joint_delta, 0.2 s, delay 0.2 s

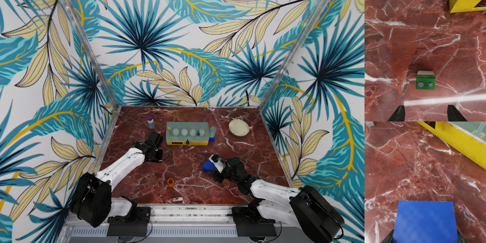R joints 33 65 10 19 -12 -10, 227 -118 50, 54 60 -59, 74 -67 -1, 56. L joints -25 78 50 -42 -7 -20, 273 199 88, 35 -2 -94, -8 -100 0, 45. Camera -106 55 889, 62 -1 -78, 0 -100 1

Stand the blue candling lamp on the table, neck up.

R564446615284557369459 L500500500500500500499
